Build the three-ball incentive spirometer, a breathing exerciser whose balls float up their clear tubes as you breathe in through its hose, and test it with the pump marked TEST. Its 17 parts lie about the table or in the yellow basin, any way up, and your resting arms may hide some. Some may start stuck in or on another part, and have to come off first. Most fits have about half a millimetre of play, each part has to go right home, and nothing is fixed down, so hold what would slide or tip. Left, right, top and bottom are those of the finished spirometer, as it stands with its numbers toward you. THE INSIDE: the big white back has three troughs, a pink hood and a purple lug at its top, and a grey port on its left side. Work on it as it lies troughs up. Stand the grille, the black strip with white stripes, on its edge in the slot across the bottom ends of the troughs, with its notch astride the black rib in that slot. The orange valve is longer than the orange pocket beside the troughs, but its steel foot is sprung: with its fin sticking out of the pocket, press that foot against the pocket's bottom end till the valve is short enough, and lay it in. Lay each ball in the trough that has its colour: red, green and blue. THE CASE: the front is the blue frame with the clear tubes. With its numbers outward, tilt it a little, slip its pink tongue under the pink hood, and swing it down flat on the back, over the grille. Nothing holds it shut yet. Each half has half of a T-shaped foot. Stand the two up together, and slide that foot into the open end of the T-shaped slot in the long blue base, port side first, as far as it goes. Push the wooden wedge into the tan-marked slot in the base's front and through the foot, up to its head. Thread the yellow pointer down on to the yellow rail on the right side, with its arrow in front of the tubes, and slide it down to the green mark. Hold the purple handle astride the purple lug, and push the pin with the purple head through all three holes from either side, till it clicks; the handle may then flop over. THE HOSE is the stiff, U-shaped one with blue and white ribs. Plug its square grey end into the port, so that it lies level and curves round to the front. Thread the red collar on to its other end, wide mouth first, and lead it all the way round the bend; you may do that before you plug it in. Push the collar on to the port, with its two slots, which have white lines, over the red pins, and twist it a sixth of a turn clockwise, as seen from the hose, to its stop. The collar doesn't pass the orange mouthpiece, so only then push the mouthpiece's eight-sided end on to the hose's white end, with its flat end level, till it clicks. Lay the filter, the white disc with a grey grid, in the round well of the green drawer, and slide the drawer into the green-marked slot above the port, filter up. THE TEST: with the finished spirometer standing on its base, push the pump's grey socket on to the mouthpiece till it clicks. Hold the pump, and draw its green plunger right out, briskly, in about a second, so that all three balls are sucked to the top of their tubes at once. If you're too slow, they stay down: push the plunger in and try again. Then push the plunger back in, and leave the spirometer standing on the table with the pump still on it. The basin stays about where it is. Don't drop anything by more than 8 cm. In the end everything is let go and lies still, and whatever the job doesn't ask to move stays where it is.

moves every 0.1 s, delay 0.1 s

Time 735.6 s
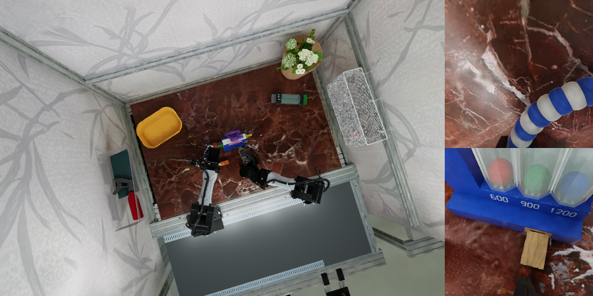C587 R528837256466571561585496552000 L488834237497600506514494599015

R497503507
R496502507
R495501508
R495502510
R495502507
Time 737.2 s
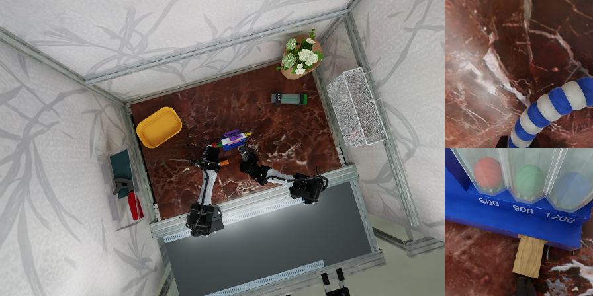C587 R527839259465573559584497554000 L488834237497600506513494599015

R499498502
R499498502
R499498501
R499498501
R499498501
R499498501
R499498501
R499498501
R499498501
R501492494501499501500
R504487488502498501500
R509475484
R513462482
R524464494503496496540
R535479503502494488540
R541498507501492482540
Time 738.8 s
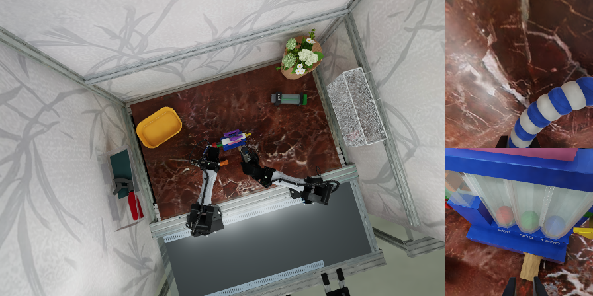C587 R526824260458565563584501554026 L488834237497600506514494599015

R545510512501491478536
R544513512501487477529
R541512512501485478512
R540510513501484478500
R537509512501483479500
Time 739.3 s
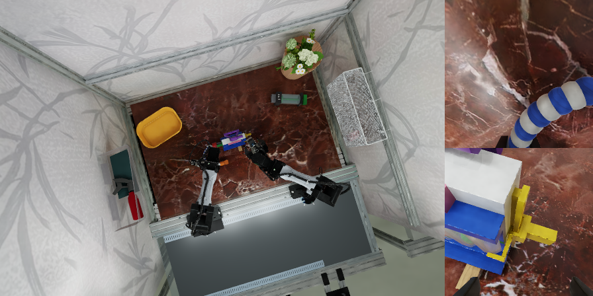C587 R540820273467566567581483556074 L488834237497600506514494599015

R534510511500482479500
R534511510500482480500
R533512510500482480500
R531511510500482481500
R529511510500481481500
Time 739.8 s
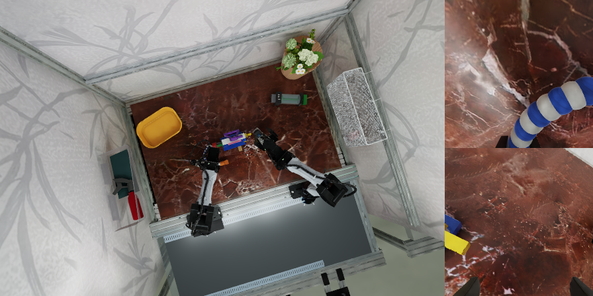C587 R553819287473567570570464562074 L488834237497600506514494599015

R527510511500481482500
R524509512500481483500
R521508514500481484500
R519508516501481484500
R518511516500481484500
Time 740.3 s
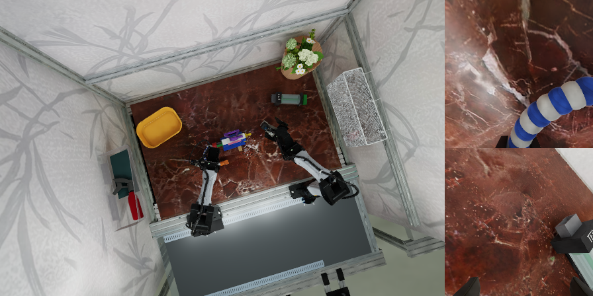C587 R567818300479567572554447566074 L488834237497600506514494599015

R518514516500481484500
R518513517500481485500
R516512517500482486500
R516513518500482486500
R514513518500481486500
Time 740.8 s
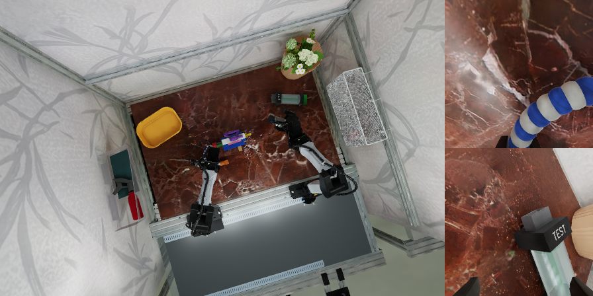C587 R580820313483566573534434567074 L488834237497600506514494599015

R513514516500482487500
R505514507498484491500
R501514502498485493500
R498514500497486494500
R498515501497488495500
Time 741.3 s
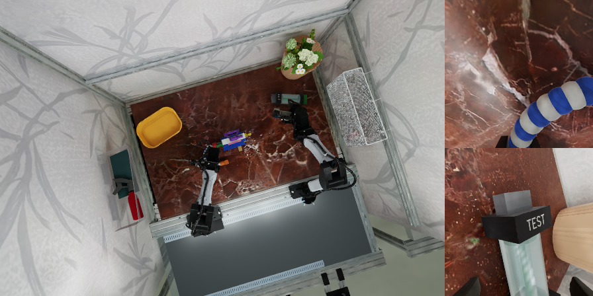C587 R589821323485564575517427566074 L488834237497600506514494599015

R498515500496489496500
R496515498496490497500
R495514495495491497500
R494514494495491498500
R494514494495491499500
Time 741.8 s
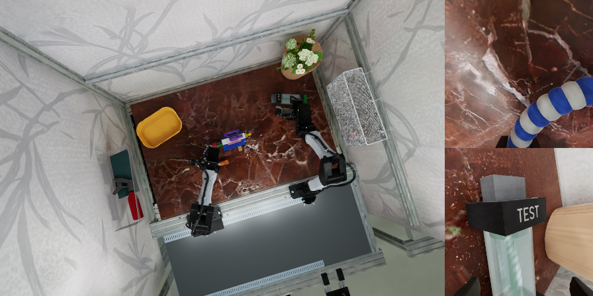C587 R593822328485563576508424564074 L488834237497600506514494599015

R494515494495492499500
R494515493494492499500
R491514491494493500500
R489513489494493501500
R488514487493494502500
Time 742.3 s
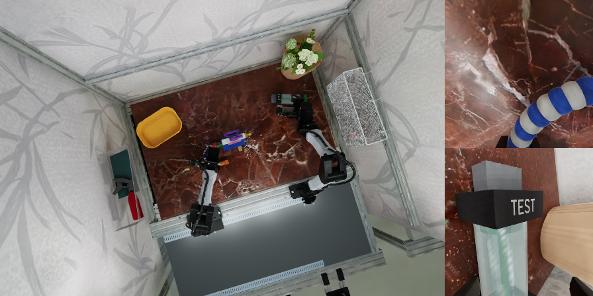C587 R595822330485562577504423563074 L488834237497600506514494599015

R488515487493494502500
R489515487493494502500
R489515487493495502500
R490514487493495502500
R493512488494497501500
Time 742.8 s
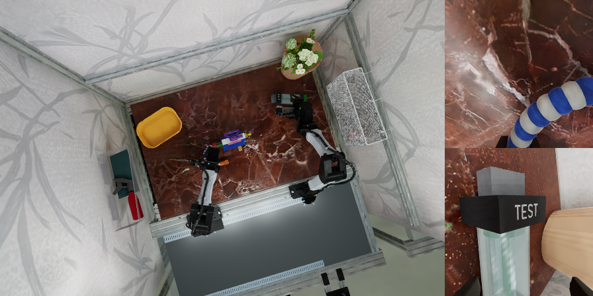C587 R594823330482563576503423564074 L488834237497600506514494599015

R495510490495498500500
R498508493497499500500
R500506495
R500505496
R500503498
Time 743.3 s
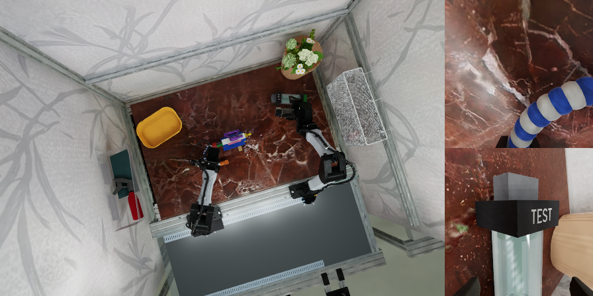C587 R593825327480566573502426567074 L488834237497600506514494599015

hold
hold
hold
R496505506
R493511511500500499500
R493509512
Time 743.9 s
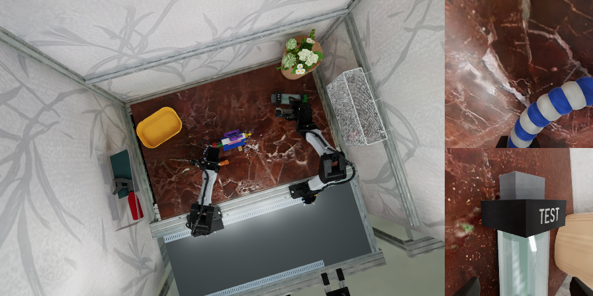C587 R593827327480567571502428569074 L488834237497600506513494599015

R493502517
R495493521506502500500
R495494523506502500500
R496494518505502500500
R497495516504502500500
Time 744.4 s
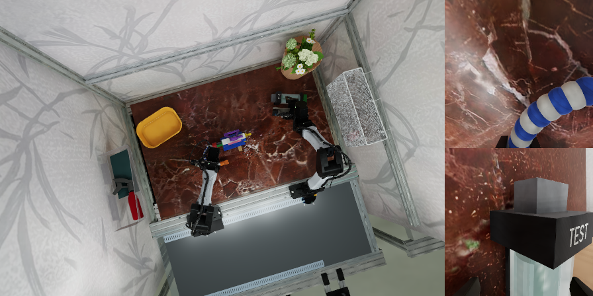C587 R590833330480569570500429570074 L488834237497600506513494599015

R498497514503502500500
R498499514503502500500
R498501513
R498502513
R498501512
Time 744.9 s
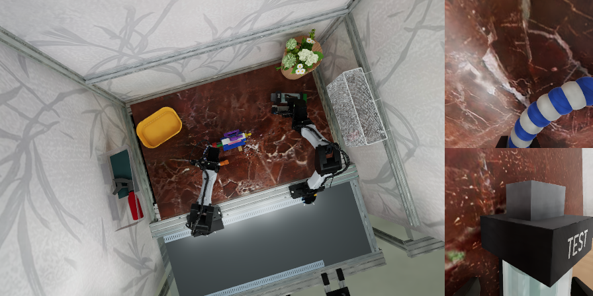C587 R590834333480567572500427568074 L488834237497600506513494599015

R498499510
R499498507
R500498506
R500498506
R500498506
R500498506
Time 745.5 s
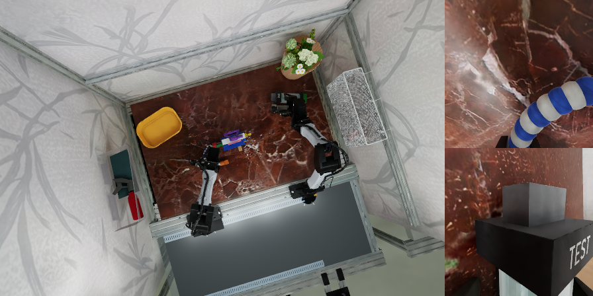C587 R589835334480567572500427568074 L488834237497600506513494599015

R500498505
R500498503
R501498502
R501498501
hold
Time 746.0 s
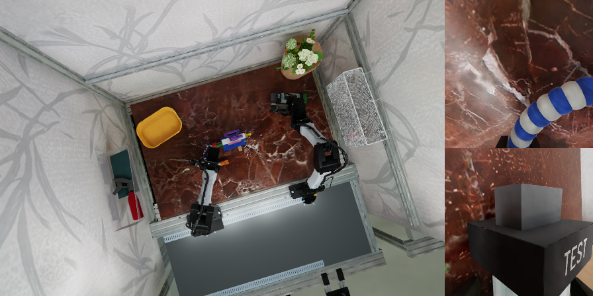C587 R589835335482566572501426568074 L488834237497600506513494599015

hold
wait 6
R500499500500500500466
R500499500500500500466
R500499500500500500481
R500502498499499500488
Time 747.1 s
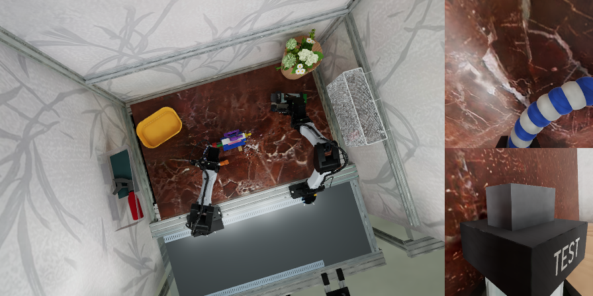C587 R589834336482566573501426567054 L488834237497600506513494599015

R500502498499499500487
R500502498499499500487
R500502498
R500502498
R499502498
R499502498
R499502498
R499502498
R499502498
R499502498
R499502498
R499502498
R499502498
R499502498
R500502498
R500489498
R500476498
R498467489
R498457482
R495457474504500500490
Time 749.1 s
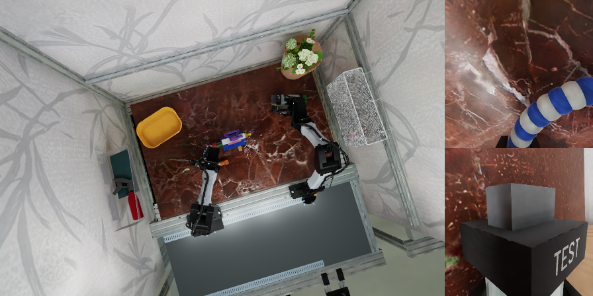C587 R589833332481571568500431572054 L488834237497600506513494599015

R490458470508499501490
R487461470511499501490
R485463473513499502490
R485463477514501503490
R486462480516502503490
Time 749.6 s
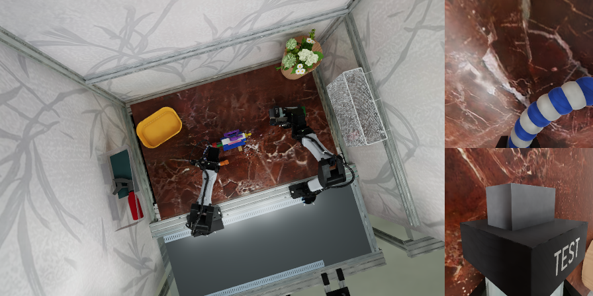C587 R585831312478576561493437577054 L488834237497600506513494599015

R490460497517503503490
R489460498518503504490
R487460496518504504490
R484463485517503504490
R486463496516503505490
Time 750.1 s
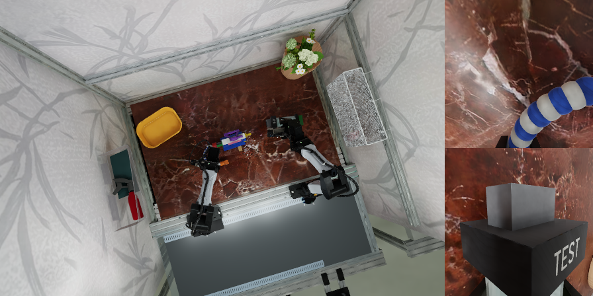C587 R581830298476576560489436576054 L488834237497600506513494599015

R486464497516504506490
R485466495516504506490
R483468486515504505490
R483467495515503506490
R483467497515504507490
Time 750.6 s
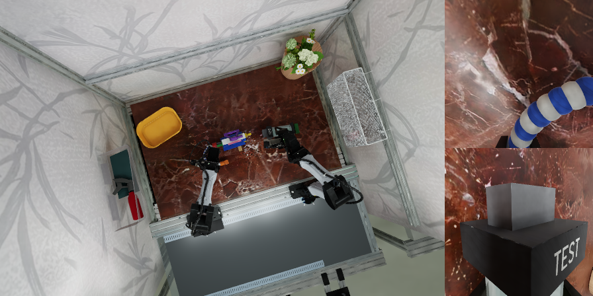C587 R574829284472575560484435574054 L488834237497600506513494599015

R483469494515505507490
R480471486514505506490
R481470495514504507490
R480470497514505508490
R480473495513506508490
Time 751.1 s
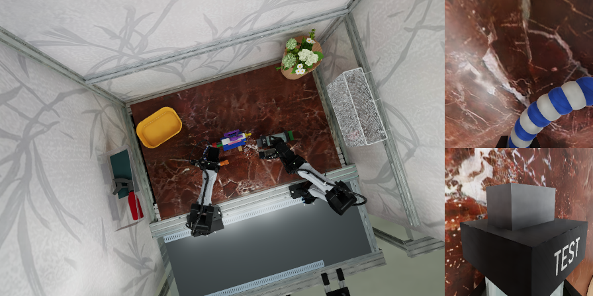C587 R567829273468574559479434572054 L488834237497600506513494599015

R475475488513505508490
R478473495512505509490
R477473497512506510490
R474474496513507510490
R469477491513506509490
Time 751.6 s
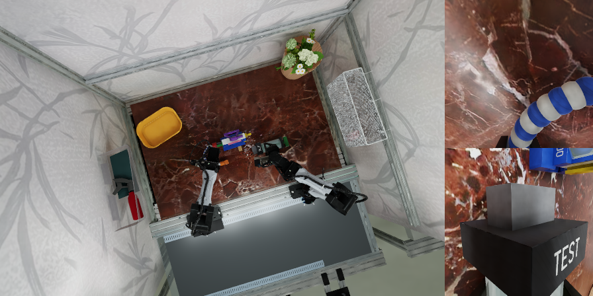C587 R560830263466574559476433570054 L488834237497600506513494599015

R474478497511505510490
R473480501511506510490
R467479503511506511490
R457480498512505512490
R460476502511505513490
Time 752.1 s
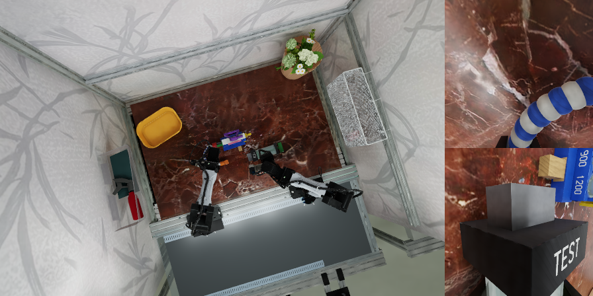C587 R553833254466573559471432567054 L488834237497600506513494599015

R460480505509504513490
R463482509508504512490
R460484509508503511490
R462486506507502510490
R468487505507502510490
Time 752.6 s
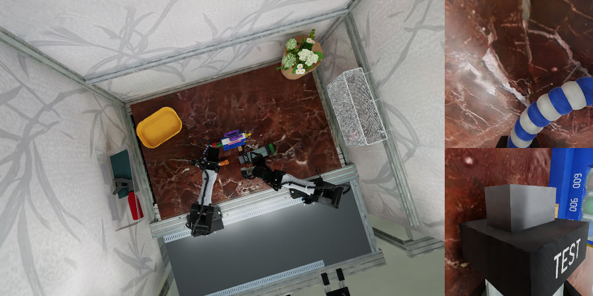C587 R541834251461570560472429564054 L488834237497600506513494599015

R477486506506503509490
R480487506506504508490
R481488506505504507490
R480490505505504507490
R481491504505503507490
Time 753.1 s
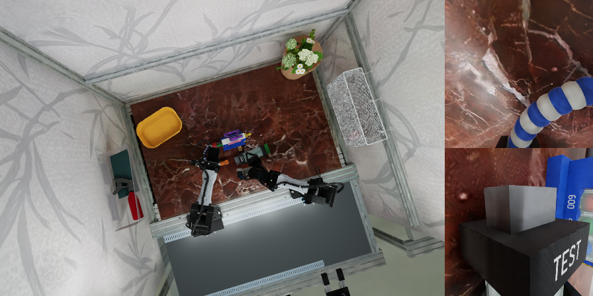C587 R535834251459568561473427563054 L488834237497600506513494599015

R482492504505503506490
R483493504505503506490
R485493504505503505490
R489494504504504504490
R491494505504504504490
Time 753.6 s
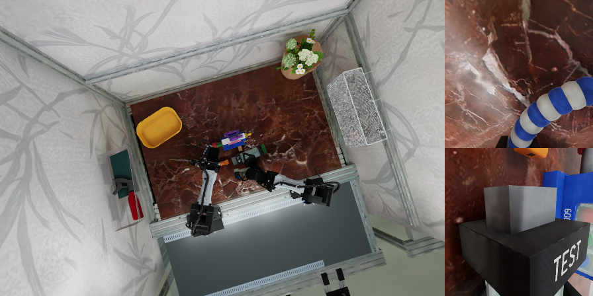C587 R531834250458566562474426562054 L488834237497600506513494599015

R493494505504504504490
R494494505503503504490
R494494505503503504490
R494494505503503504490
R494494505503503504490
R495494504503503504490
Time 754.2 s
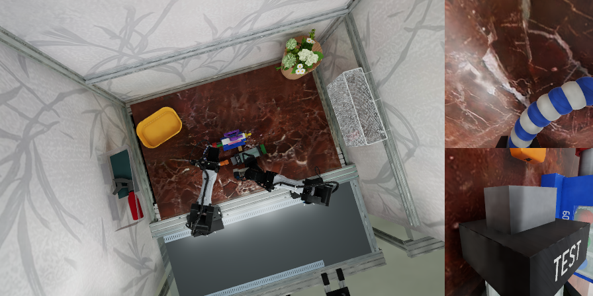C587 R530834250458565563475425561054 L488834237497600506513494599015

R496494504502502503490
R497495503501502503490
R497495503501502503490
R498495503501501503490
R498495503501501503490
